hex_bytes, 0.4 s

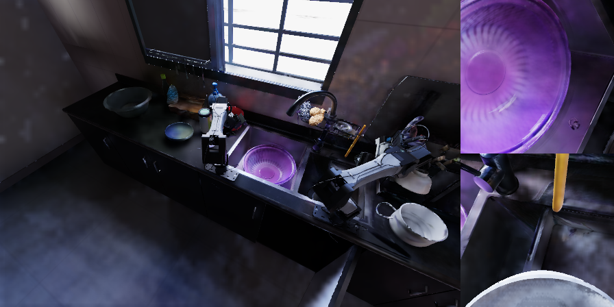R 593 627 549, 7 62 78, 97 13 -20, 78. L 57 686 841, 63 72 30, 71 -69 16, 92. Camera 1068, 0 73 69, 100 1 0

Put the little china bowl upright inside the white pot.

715A917186986879133C8918649760A3B7D2863000
